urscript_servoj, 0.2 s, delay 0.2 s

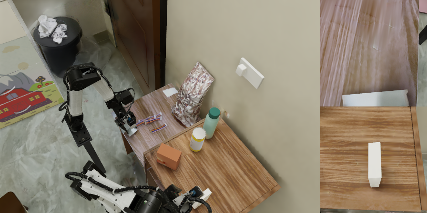R joints -60 74 91 -81 -39 -52, 220 -416 401, 71 3 -70, 4 -100 0, 94. L joints -6 107 31 0 40 72, 249 118 37, 12 -66 -74, -99 -14 -3, 53. Camera 46 -520 1285, 28 46 -84, 85 -52 0
servoj([-1.0415, 1.2959, 1.5826, -1.4124, -0.6821, -0.9131]) # right
rq_move(1) # right
servoj([-0.0979, 1.8628, 0.5355, -0.0044, 0.7032, 1.2540]) # left
rq_move(110) # left

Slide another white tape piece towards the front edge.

rq_move(0) # right
servoj([-0.1187, 1.9318, 0.5073, 0.0397, 0.7544, 1.2887]) # left
rq_move(125) # left
